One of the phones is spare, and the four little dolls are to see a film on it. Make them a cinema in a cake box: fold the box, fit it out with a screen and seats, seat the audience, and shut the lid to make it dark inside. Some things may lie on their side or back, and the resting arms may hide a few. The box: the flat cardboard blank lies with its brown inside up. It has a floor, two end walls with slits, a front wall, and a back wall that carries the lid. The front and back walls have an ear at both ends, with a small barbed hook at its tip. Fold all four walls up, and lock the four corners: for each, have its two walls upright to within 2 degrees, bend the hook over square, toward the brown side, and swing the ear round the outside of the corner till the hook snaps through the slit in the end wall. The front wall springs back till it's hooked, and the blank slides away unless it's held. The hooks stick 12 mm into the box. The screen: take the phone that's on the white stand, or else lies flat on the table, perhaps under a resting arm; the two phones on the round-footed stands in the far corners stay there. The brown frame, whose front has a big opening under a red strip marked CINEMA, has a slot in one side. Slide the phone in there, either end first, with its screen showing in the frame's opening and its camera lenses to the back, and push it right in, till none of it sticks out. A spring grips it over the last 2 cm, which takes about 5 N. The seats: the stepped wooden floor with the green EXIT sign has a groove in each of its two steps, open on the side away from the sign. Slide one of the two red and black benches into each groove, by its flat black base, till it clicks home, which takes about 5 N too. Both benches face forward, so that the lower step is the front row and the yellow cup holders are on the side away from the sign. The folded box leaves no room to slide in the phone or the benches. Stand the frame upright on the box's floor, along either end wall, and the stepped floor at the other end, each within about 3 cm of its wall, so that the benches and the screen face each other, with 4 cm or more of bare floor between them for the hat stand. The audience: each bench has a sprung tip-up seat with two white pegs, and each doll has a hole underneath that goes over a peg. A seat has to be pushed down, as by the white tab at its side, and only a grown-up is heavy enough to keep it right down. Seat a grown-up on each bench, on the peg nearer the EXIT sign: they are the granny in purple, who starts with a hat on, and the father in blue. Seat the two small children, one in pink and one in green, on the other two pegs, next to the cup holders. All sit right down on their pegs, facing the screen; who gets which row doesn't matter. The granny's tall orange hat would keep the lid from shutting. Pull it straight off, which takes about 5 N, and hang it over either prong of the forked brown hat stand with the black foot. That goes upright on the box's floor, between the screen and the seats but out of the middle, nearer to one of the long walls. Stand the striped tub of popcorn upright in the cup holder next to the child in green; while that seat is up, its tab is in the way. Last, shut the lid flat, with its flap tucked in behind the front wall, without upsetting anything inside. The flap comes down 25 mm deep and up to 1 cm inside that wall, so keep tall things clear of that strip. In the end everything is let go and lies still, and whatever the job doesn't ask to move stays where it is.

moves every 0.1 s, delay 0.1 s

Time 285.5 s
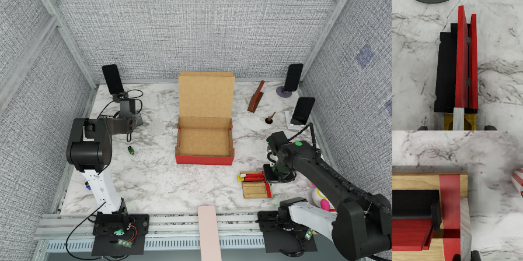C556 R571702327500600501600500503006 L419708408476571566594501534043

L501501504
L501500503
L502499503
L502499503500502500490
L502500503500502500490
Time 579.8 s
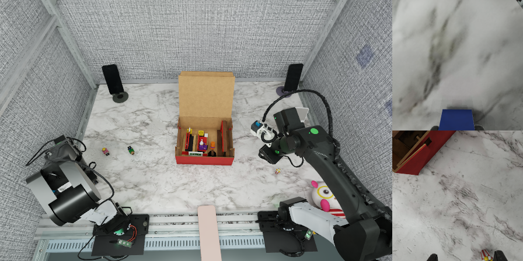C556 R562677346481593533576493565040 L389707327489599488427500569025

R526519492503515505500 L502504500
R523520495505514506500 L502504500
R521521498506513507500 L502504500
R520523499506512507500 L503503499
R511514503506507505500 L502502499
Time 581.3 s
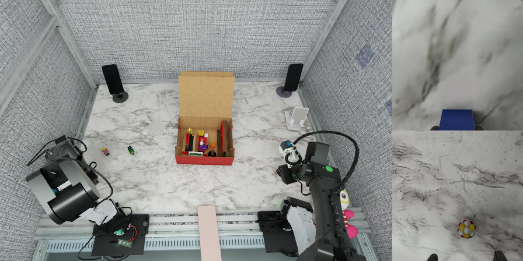C556 R583697337488588545596498528040 L389708327489599488426500568025

R500500505504499502500
R498498506504498502500
R497497506503498502500
R497497505503498502500
R497497505503498502500
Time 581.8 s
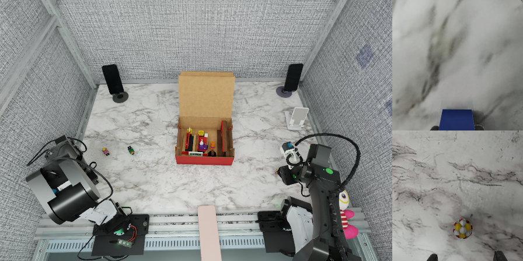C556 R584698337488588547596498527040 L389708327489599488426500568025

R497497505503498502500
R498497504
R498498503
hold
hold
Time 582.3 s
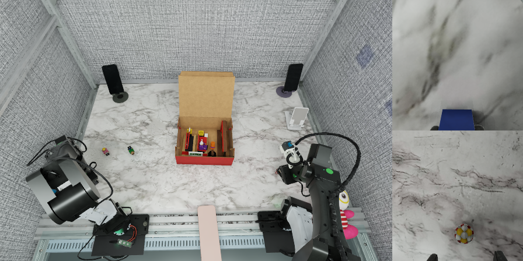C556 R584697338486586549596499528040 L389708327489599488426500568025

hold
hold
hold
L501500500500500500523
L501500500500500500523
L500500501500500500516
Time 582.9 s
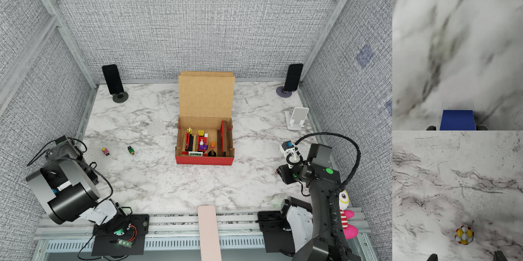C556 R583697338486586549596499529040 L390708326490599487426501568046

L498498503
L498498503
L498498503
L499487503
L499477504
L500468504
L501464503
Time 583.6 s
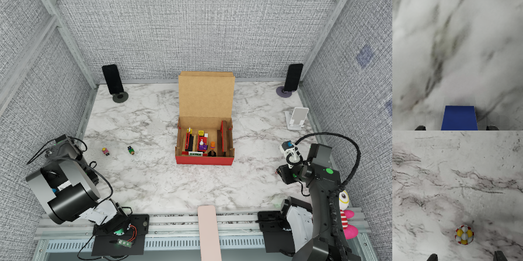C556 R583697338486586549596499529040 L389706327489599487427501568046

L503474499497521497500
L504485496493542494500
L504493495491561491500
L502494497491570491500
L501494499491575490500
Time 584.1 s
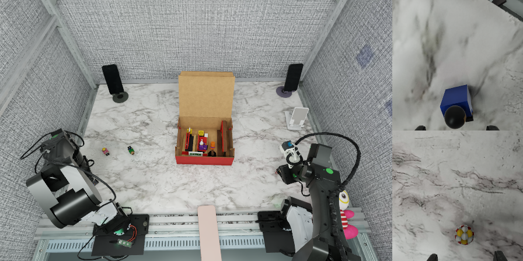C556 R583697338486586549596499529040 L390699327489599487456507590046

L500494500491578490500
L499494500491579490500
L499494501492580490500
L498494502492580490500
L498494502492580490500
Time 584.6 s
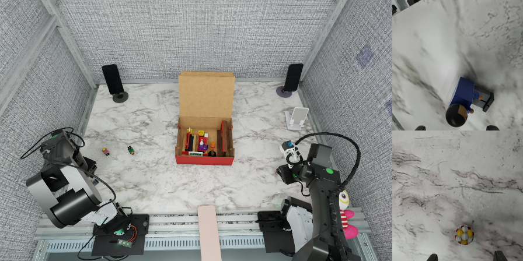C556 R583697338486586549596499529040 L392699326490598485554518582046

L497494502492580491500
L497494503493580491500
L497494503493580491500
L497494503493580491500
L496494503493580491500
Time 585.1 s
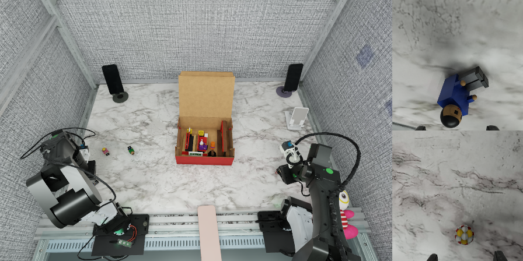C556 R583697338486586549596499529040 L391699324490598485599512512046

L496494503493580491500
L496494503493580491500
L497494503493580491500
L496494503501553492500
L496495503508527493500
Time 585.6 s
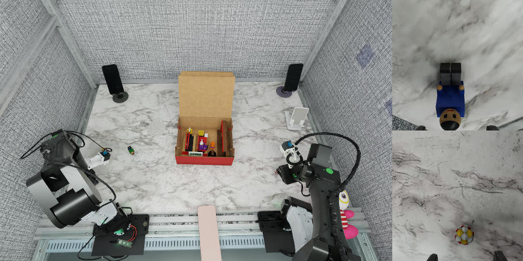C556 R583697338486586549596499529040 L390699324489598486569497427046

L496494503513506492500
L497495504516496491500
L499496506517492490500
L500496507518489490500
L500495508518488489500
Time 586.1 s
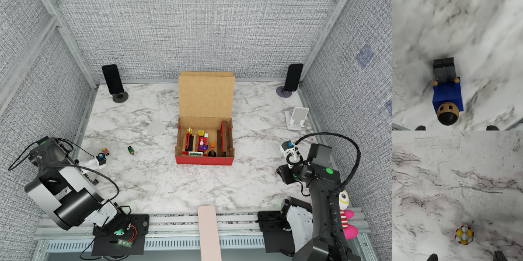C556 R583697338486586549596499529040 L388699322500600496565497424046

L500494509518488489500
L501494509514492492500
L502495510510496495500
L502495510508500497500
L501495508506500498500
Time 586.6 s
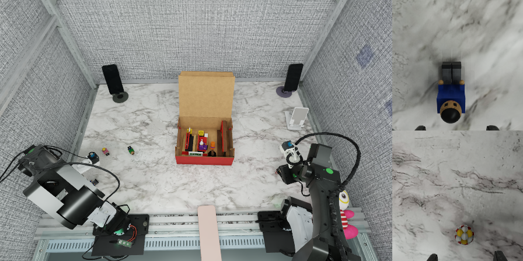C556 R583697338486586549596499529040 L388699322509599508574498432046

L500496507505500499500
L499496506505500499500
L499496505504500500500
L498496504503500500500
L498497502
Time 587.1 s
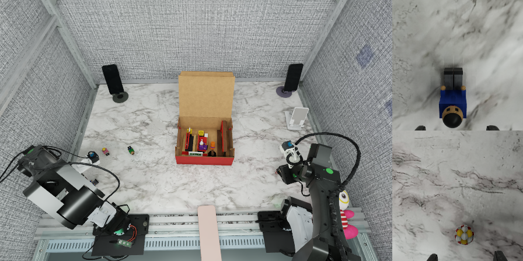C556 R583697338486586549596499529040 L389698323511599511574499432046

L499498501
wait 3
L500507500
L501514501
L501519501
L503519500
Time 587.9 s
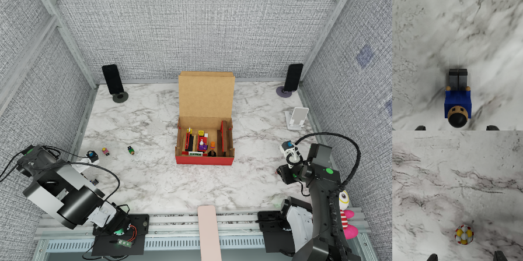C556 R583697338486586549596499528040 L388699324511599513574501432046

L502519501
L502518501
L503518500
L503518500
L503516500
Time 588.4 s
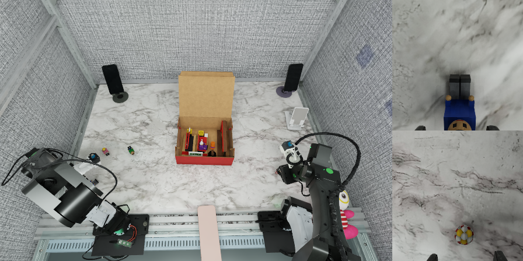C556 R583697338486586549596499528040 L388703324510599513574502432046

L504515500
L504514499
L505513499
L505511499
L506510498499500498492
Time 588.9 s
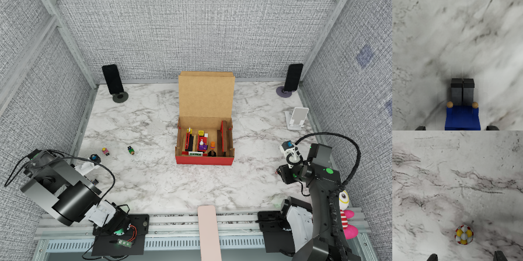C556 R583697338486586549596499528040 L388705325510599514574502432046

L506509498499500498492
L506509498498500498492
L506508498
L505506499
L503504499
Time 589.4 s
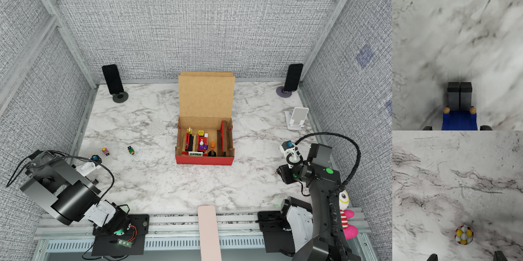C556 R583697338486586549596499528040 L389707325511599513573501432036

L501502499
hold
L500501499500500500492
L500500499500500500492
L500500499500500500495
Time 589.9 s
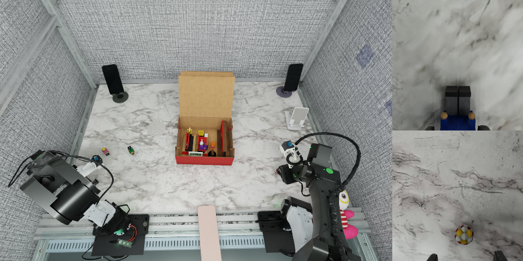C556 R583697338486586549596499528040 L389707325511599513573501432031

hold
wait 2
L500500500500500500492
L500500500500500500492
L500500500500500500484
L500500500500500500492
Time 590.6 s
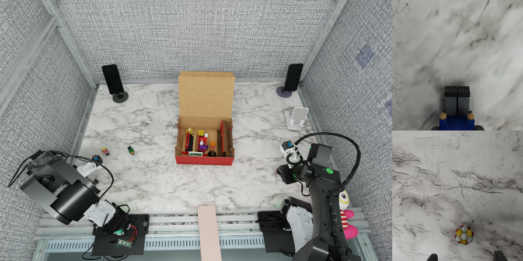C556 R583697338486586549596499528040 L389708325511599513573501432025

L500500500500500500492
L500500500500500500492
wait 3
L502482501
L504465502500501501490
L517446509501506502490
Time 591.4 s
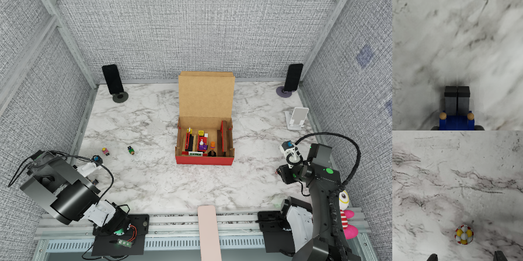C556 R583697338486586549596499528040 L390706324512598512573499432025

L528433516503511504490
L540431518503514503490
L546434514502513500490
L548438514501513499490
L550440514500512499490
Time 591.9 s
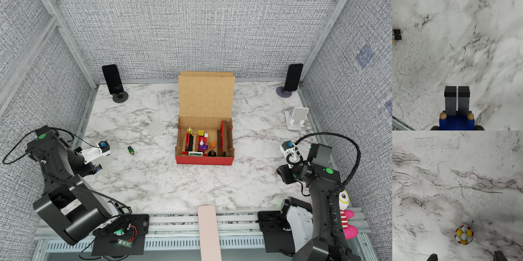C556 R583697338486586549596499528040 L401683333509598517558509419025

L548454514499510499490
L544467512499507499490
L540478511498505500490
L528483509498502501490
L526486513499502501490
